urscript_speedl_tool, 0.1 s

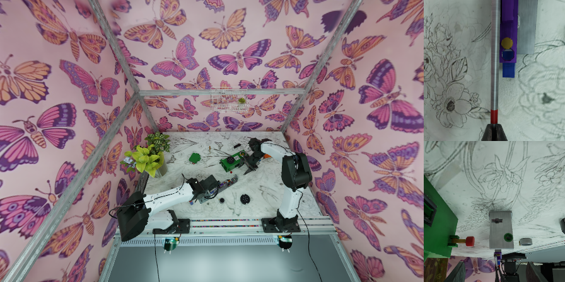R 201 800 420, -51 82 -25, 46 2 -89, 57. L -54 813 279, 5 95 31, 46 26 -85, 5. Camera 889, 0 76 65, 100 0 0

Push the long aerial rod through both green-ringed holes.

speedl(in_tool([0.015, -0.005, -0.001, 0.00, -0.19, 0.00]), a=5) # right
rq_move(95) # right
speedl(in_tool([0.027, 0.082, 0.028, 0.38, 0.15, 0.18]), a=5) # left
rq_move(255) # left
